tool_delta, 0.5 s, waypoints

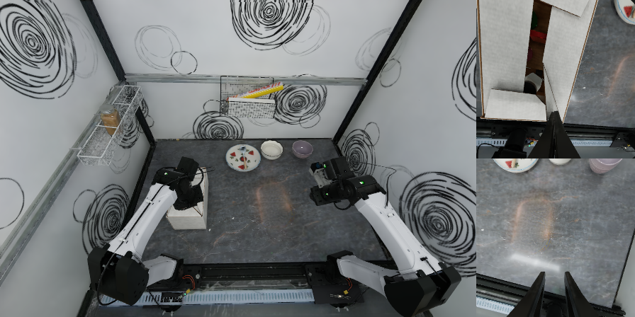R 314 674 381, -11 91 40, 96 -1 28, 29. L -159 709 363, 7 97 22, 95 -14 27, 0. Camera 884, 2 77 64, 100 -2 0

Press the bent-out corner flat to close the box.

R500500500500500500501 L484474529504497503500
